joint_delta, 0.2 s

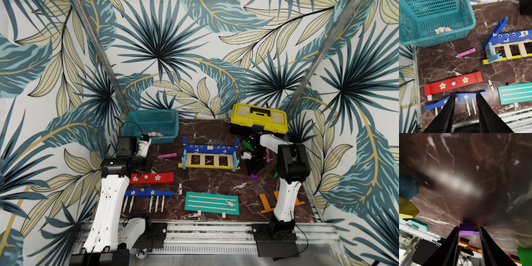R joints 5 121 83 -73 -6 -20, 298 -260 24, -37 7 -93, 38 -90 -21, 38. L joints 3 57 64 -63 8 11, 251 294 237, 55 -11 -83, -18 -98 1, 38. Camera -114 68 893, 63 -1 -78, 0 -100 2

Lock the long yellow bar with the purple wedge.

R509500487512501511501 L500500500500500500499
